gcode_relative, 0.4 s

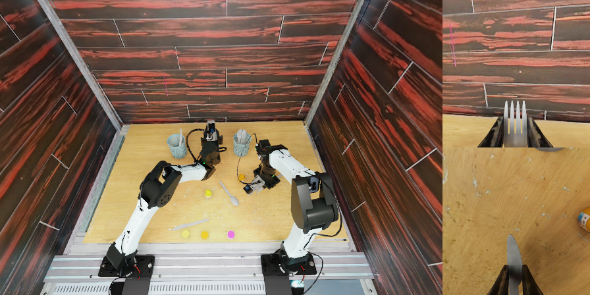R 301 -246 71, -1 -1 -100, 83 56 -1, 15. L 561 -5 190, 98 12 16, 12 -99 -2, 24. Camera -114 -63 881, 62 1 -78, -1 -100 -1

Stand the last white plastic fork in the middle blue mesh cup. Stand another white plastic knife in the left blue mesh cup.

T1 G91 G1 X0.0 Y0.0 Z0.0 A0.0 B0.0 C0.0 S10.2
T2 G91 G1 X-2.7 Y0.3 Z-8.4 A0.2 B-0.2 C0.3 S19.9
